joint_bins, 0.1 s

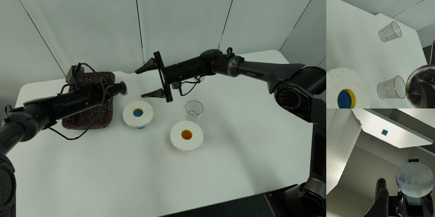R joints 21 124 -93 85 58 40, 412 70 257, 7 96 -27, -90 -6 -43, 75. L joints 3 98 -55 -90 51 64, 407 151 258, 52 -75 -40, -23 -57 79, 12. Camera 1 96 711, 55 -13 -83, -22 -98 0

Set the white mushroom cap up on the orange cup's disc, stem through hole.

128 128 128 128 128 128 194 128 128 129 127 128 129 0
